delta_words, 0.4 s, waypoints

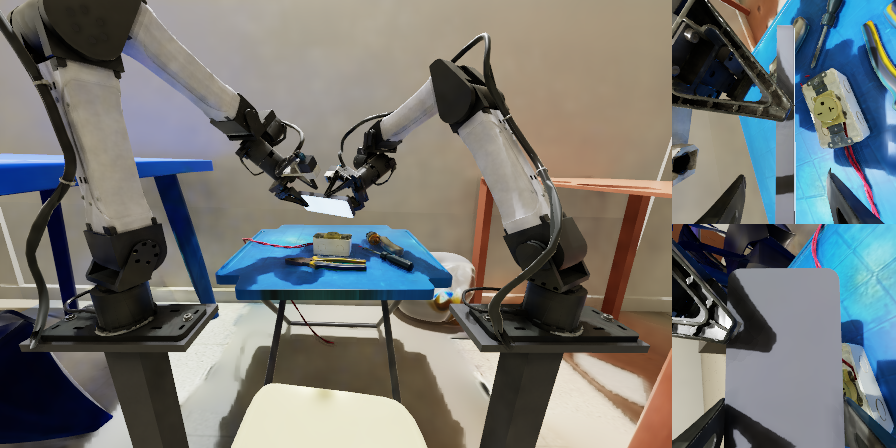R -6 110 636, -76 57 -31, 31 73 61, 77. L -72 87 634, 68 67 29, -38 67 -64, 56. Camera 247, 0 26 97, 100 0 0

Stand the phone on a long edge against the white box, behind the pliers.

R right 0 tipaway 0 close 11 L down 1 near 1 close 30
